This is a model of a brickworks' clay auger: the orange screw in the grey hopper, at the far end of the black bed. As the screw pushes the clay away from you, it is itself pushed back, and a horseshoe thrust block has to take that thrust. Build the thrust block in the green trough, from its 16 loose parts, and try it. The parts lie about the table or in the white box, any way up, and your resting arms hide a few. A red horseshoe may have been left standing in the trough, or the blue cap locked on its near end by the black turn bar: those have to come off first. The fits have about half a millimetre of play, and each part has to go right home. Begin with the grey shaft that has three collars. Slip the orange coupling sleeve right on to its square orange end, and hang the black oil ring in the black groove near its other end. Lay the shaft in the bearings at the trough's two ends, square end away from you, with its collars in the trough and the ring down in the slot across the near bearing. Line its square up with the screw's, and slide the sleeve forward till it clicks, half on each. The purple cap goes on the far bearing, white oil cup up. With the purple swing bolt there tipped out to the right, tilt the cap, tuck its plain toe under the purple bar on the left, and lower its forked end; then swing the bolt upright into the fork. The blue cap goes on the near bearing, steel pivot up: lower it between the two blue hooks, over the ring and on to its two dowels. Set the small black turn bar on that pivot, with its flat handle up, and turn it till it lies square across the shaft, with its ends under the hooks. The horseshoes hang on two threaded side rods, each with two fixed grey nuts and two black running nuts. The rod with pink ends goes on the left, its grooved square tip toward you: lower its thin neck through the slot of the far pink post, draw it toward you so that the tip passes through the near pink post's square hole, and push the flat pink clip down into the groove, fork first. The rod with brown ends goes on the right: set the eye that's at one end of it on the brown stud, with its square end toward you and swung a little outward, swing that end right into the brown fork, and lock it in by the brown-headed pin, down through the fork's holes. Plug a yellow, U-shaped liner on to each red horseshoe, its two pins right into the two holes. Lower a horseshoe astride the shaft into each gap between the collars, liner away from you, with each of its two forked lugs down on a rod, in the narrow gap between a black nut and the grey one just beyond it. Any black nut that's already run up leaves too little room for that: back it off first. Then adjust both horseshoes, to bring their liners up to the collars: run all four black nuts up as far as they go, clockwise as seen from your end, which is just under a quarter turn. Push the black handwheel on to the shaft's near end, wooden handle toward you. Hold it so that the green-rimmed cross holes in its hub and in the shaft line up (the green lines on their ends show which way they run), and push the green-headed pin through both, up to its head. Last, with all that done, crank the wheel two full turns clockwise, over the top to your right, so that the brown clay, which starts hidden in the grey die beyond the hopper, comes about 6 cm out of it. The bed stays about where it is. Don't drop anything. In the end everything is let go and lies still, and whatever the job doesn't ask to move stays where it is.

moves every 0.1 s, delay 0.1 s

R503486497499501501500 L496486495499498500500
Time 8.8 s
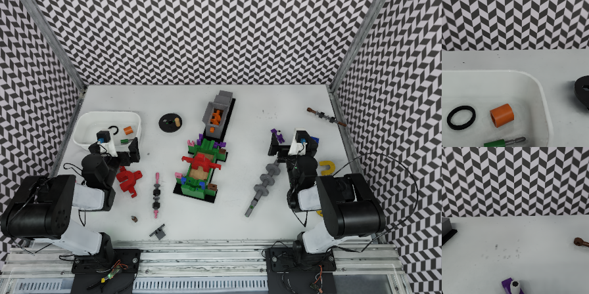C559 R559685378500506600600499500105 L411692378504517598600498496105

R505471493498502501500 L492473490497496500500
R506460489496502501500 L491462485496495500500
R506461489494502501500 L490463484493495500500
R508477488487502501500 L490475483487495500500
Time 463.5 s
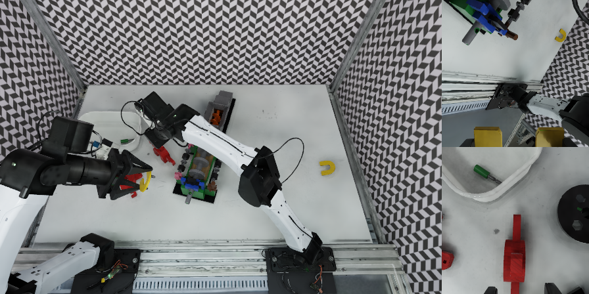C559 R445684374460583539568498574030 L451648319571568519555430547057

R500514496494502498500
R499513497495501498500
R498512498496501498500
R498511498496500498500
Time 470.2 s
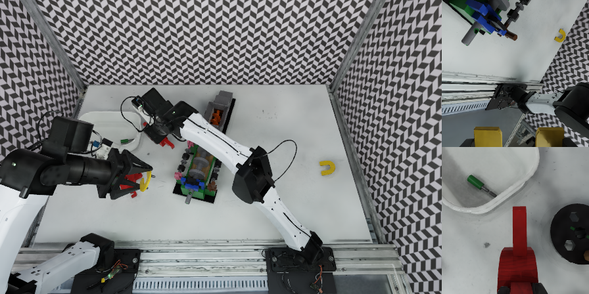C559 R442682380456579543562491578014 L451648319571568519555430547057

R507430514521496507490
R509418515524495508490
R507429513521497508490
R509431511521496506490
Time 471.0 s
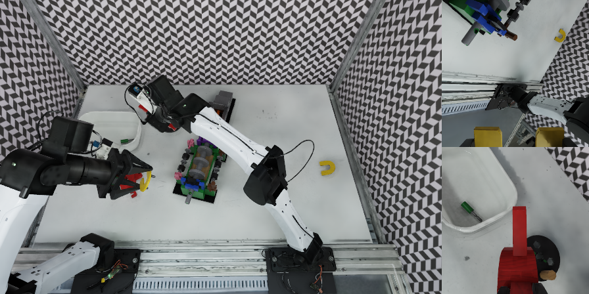C559 R446660384447564556550470581014 L451648319571568519555430547057

R517424506527495505490
R519423504530494504490
R517438503524496503490
R519438503526496502490
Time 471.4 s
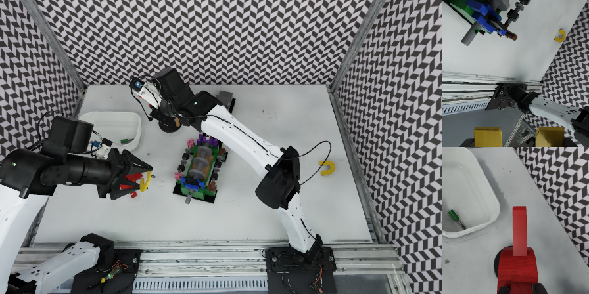C559 R450648384443554562543455578014 L451648319571568519555430547057

R520439502528496500490
R525446498529495497490
R527445496531495496490
R527450494531494494490
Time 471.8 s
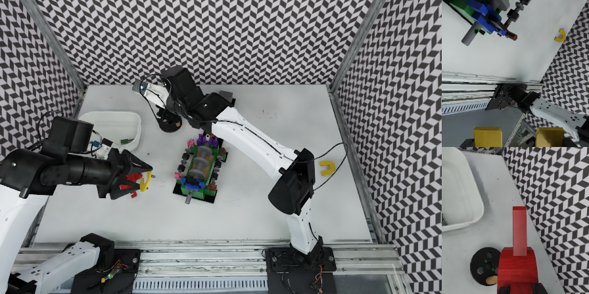C559 R455643382442547566532438572014 L451648319571568519555430547057

R526456493531494493490
R523467491530494491490
R521476489529493489490
R518485486528493488490
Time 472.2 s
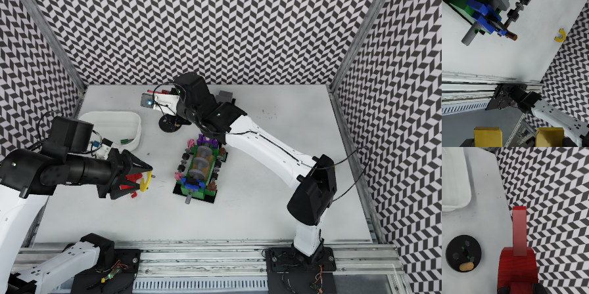C559 R461645378442543569514421560014 L451648319571568519555430547057

R516490484527493487490
R517495483526493487490
R516498482525493487490
R510487487521495493490
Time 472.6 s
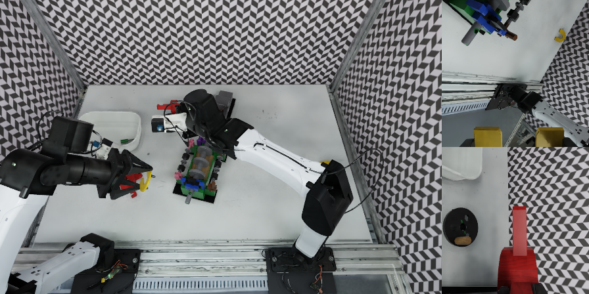C559 R467655373444544570492413548014 L451648319571568519555430547057

R509488486520496493490
R509490485520496493490
R511491484518497494490
R512496482518496493490
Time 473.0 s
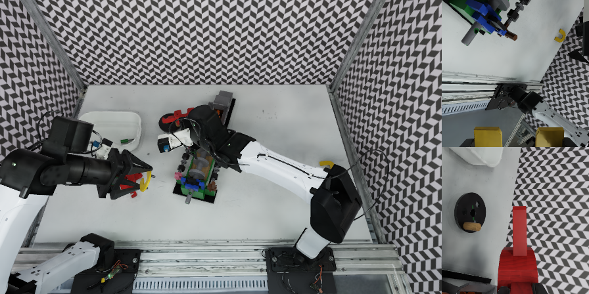C559 R469662368445545570476411538014 L451648319571568519555430547057

R513497482519497493490
R512495483518497494490
R513495479519498494490
R514493477521498494490
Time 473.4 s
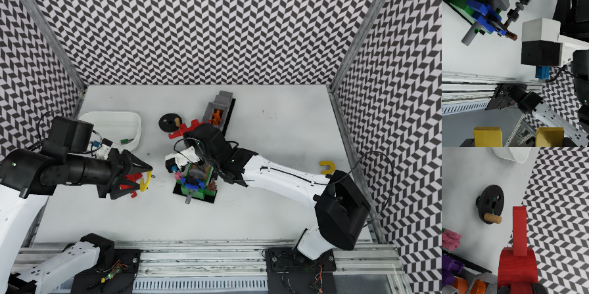C559 R472670362446546571463412529014 L451648319571568519555430547057

R514490479520499496490
R517484477523501498490
R521478475526503501490
R520476478524504503490
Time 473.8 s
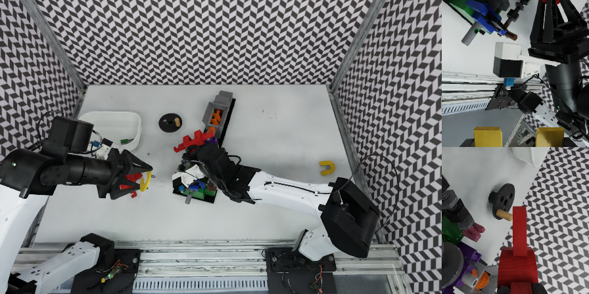C559 R476676352447541574452413514014 L451648319571568519555430547057

R522470477524505507490
R524465476524507512490
R521467482519507512490
R514467492514506511490
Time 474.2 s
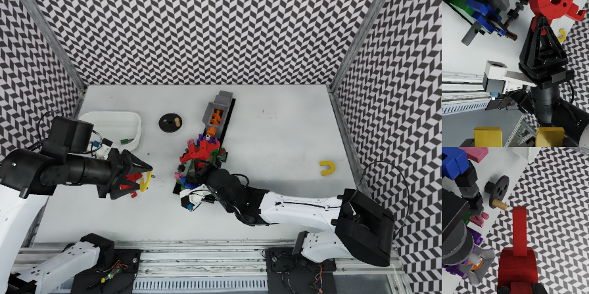C559 R481676342447529579451413499014 L451648319571568519555430547057

R509468504510507511490
R509473504508506509490
R509478503506505508490
R508480501505504507490 L509500512503502504490
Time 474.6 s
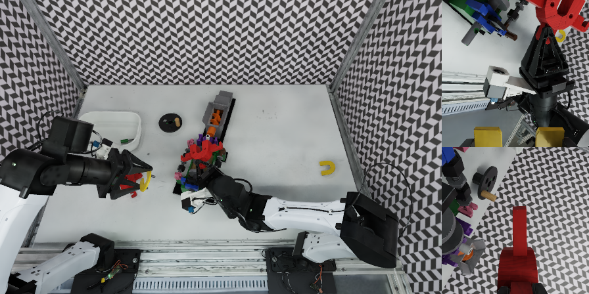C559 R482672343449522583455411496014 L452648319571568519555430546057

R506484500504503507490 L519500523506505508490
R504489500503501505490 L526499532510506510490
R501496499 L527496542513505513490
L525496546516504515490
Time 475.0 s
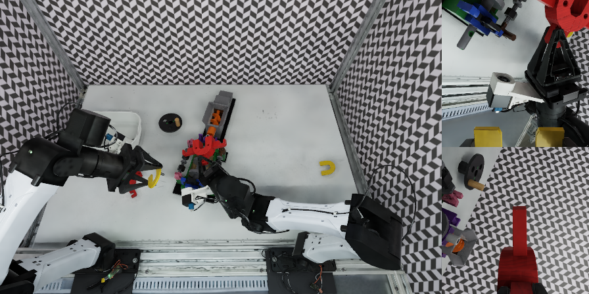C559 R484668344450516585460409494014 L459650325566574514565435539057

L518491538516503512490
L518492538517505514490
L518495539516507518490
L514496530513505515490
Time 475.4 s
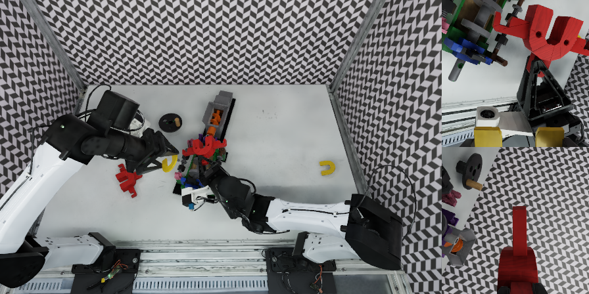C559 R484668344449516585460409493014 L468648336558579520575439525057

L513502530512505516490
L512503530512505517490
L514499530512506515490
L517506530512506514490
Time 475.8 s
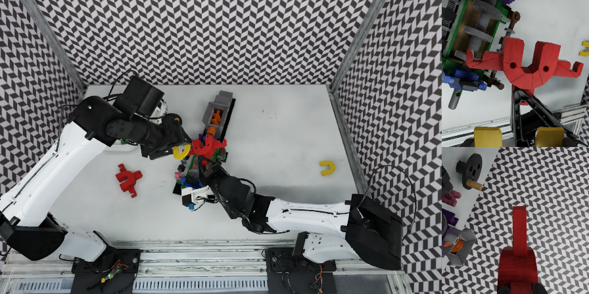C559 R484668344449516585460409493014 L476648346548584524585448513057

L514511525510504513490
L514510524510504512490
L514508523510503509490
L511505522510502508490
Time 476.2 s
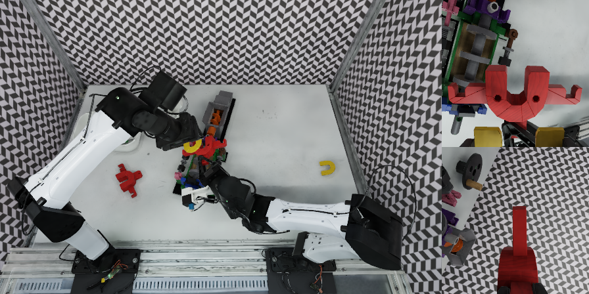C559 R484668344449516585460409493014 L480653351541587526590457505057

L508502518509501506490
L505502514507500504490
L502504511505499503490
L501506508504499502490
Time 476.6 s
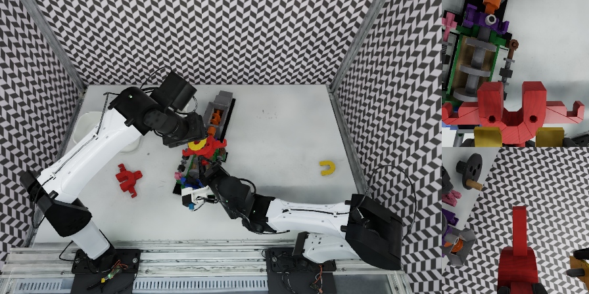C559 R484668344449516585460409493014 L482654353539587529591459503057

L500510507503499503490
L499511505502499503490
L499508505503498502490
L500505505503498501490
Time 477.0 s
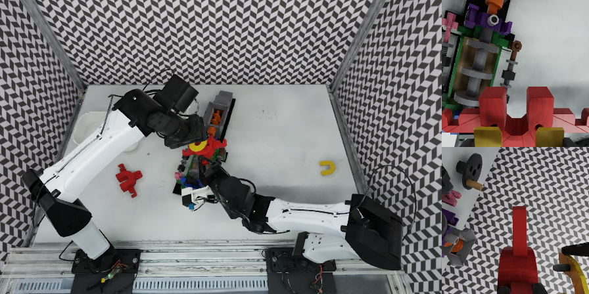C559 R484668344449516585460409493014 L482658353537589528592460503057

L499501505504498501490
L499496504504499500490
L499495504504499501490
L498495503504499501490
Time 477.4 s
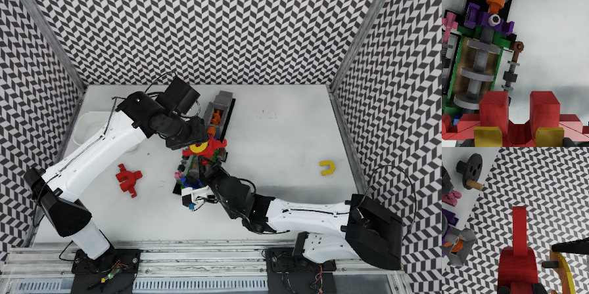C559 R484668344449516585460409493014 L482659354537588529592461503057

L498495503504499501490
L498495503503499500490
L498496502
L498496501
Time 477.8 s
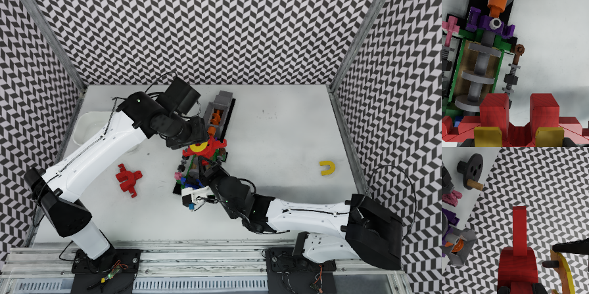C559 R484668344450516585460409494014 L482659354536588531592461503057

L499497500
hold
hold
hold
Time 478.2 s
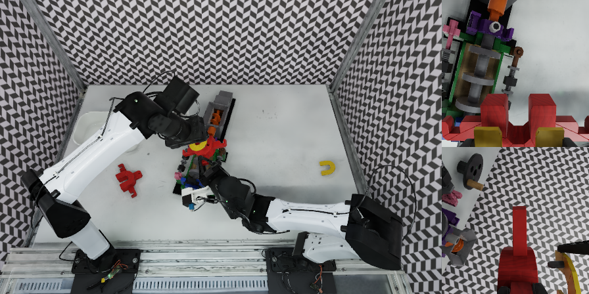C559 R484668344450516585460409494014 L482658355536588532592461503057

hold
L501503500
L501505501
L502507501500499500490
L503507502
L503504501
L502500501
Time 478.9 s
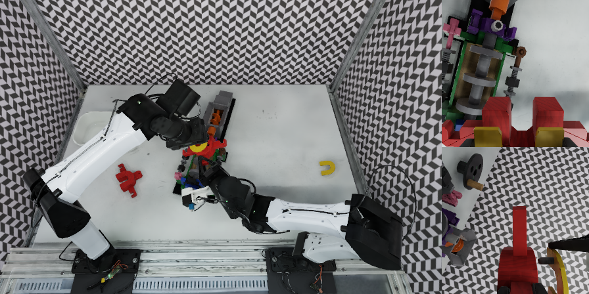C559 R484668344450516585460409494014 L482660355536588531592461503057

hold
hold
hold
hold
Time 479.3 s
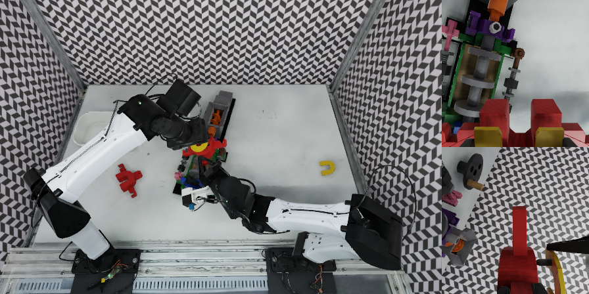C559 R484668344450516585460409494014 L483660355536588532592461503057

L501501500
L502502499
L503504500
L503505500
L503505501
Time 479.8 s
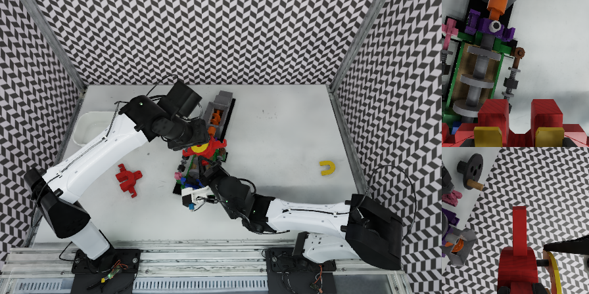C559 R484668344449516585460409494014 L483661355536588532592461503057

L503505501
L503506500
L503506500
L503506501
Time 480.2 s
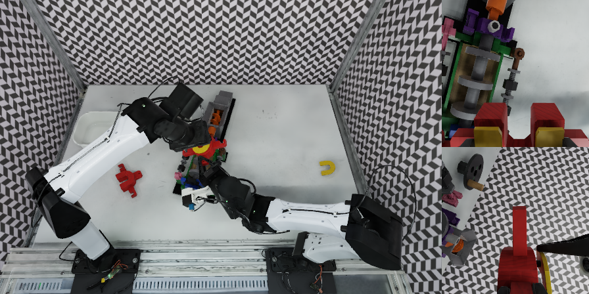C559 R484668344449516585460409494014 L484663355536588532592461503057

L503506501
L503504501
L503503501
R500497500 L502503501
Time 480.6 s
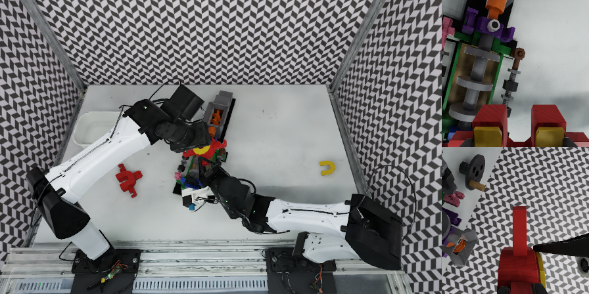C559 R484669343449517585459409494014 L484664355536587532592461504057

R500497501 L502503501
R500498501 L502503501
R500497501 L502503501
R500497501 L502503500
R500497501 L502503500
R500497500 L502502500
R499498500 L501503500
R499498500 L501502500
R499498500 L501502500
R499498500 L501502500
R499498500 L501502500
R499498500 L501502500
R499498500 L501502500
R499498500 L501502500
R499498500 L501502500
R499498500 L501502500
R499498500 L501502500
R499498500 L501502500
R499498500 L501502500
R499498500 L501502500
R499498500
R500498500
R499498500 L500502500499500500514
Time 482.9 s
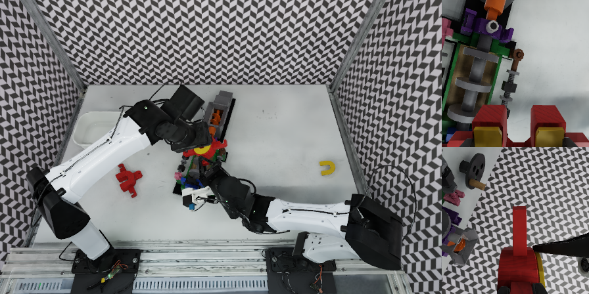C559 R484669344450517585459409494014 L485664355537587533592460504057

R499498500 L500502500499500500512
R499498500 L500502500499500500510
R498498499
R498498499
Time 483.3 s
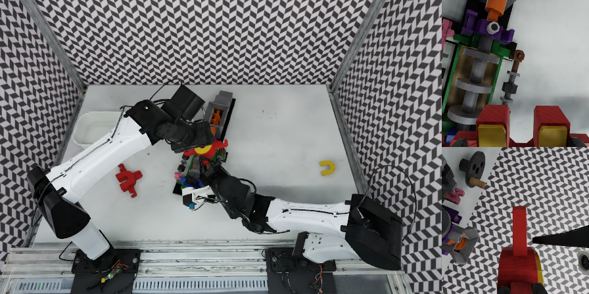C559 R484669344451517585460409495014 L485664356536587533592460504068

R498498499
R498498499
R498498498
R498498499
R498498499
R498499499
R498499499
R498499499
R498499499
R498498499 L492485496501500500500
R498499499 L484469494
R499499499 L479458491504501499500
R504504502498503499490 L476450489507502498500
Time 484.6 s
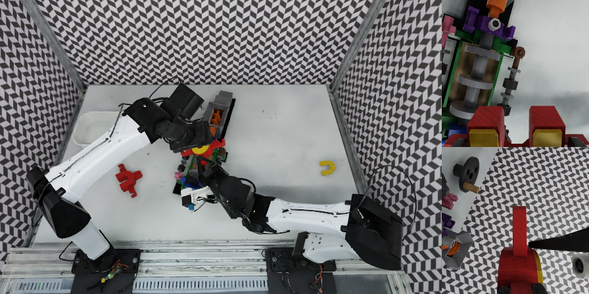C559 R482665343446512583463408490014 L483660354536588531592461504068

R506511503497505496490 L472455488515506496500
R507514503496505496490 L467457487522508495500
R507514503496505496490 L466467486527510493500
R507512504497505497490 L472476490529511491500
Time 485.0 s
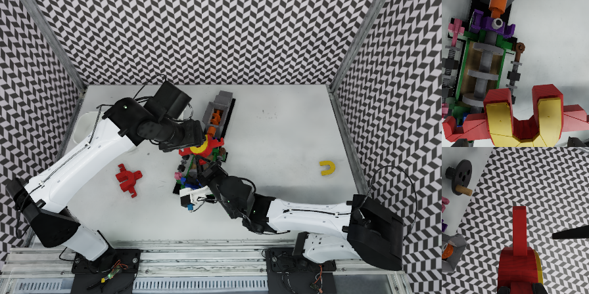C559 R482666343446514583462408491014 L476655349541584537591459493068

R506509503498504497490 L478492496530512490500
R504506503499503498490 L482499501531511490500
R502504502 L489492505527508491500
R500502501 L495485509524506491500
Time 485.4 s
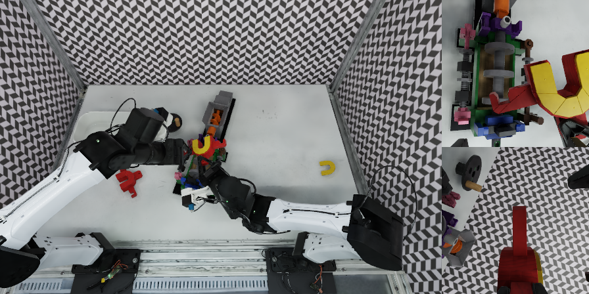C559 R484668343449516585460409494014 L468664344548575545588458477068

L499481511521504492500
L496488508518503493500
L494489506516502495500
L494486506515501495500
